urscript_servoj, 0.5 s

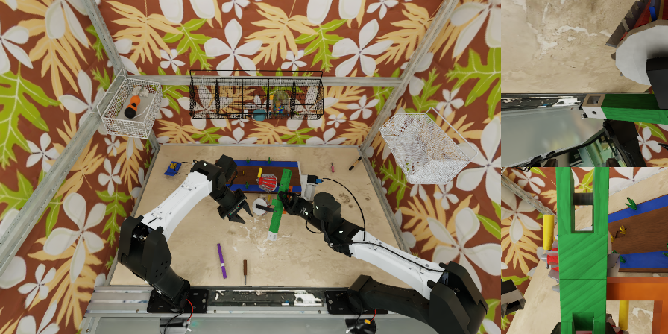R joints 38 65 35 15 -1 45, 302 -58 212, 74 61 -28, 30 -67 -68, 22. L joints -27 92 82 -75 39 -58, 222 73 192, -23 -60 -77, 55 -73 40, 32. Camera -109 64 874, 63 0 -78, 0 -100 1
servoj([0.6705, 1.1429, 0.6169, 0.2602, -0.0142, 0.7819]) # right
rq_move(195) # right
servoj([-0.4659, 1.6042, 1.4392, -1.3072, 0.6837, -1.0178]) # left
rq_move(166) # left

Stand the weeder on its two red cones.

servoj([0.6835, 1.2411, 0.9656, -0.3391, 0.0645, 0.7542]) # right
rq_move(255) # right
servoj([-0.7440, 1.5097, 1.2679, -1.2688, 0.3741, -1.2751]) # left
rq_move(165) # left
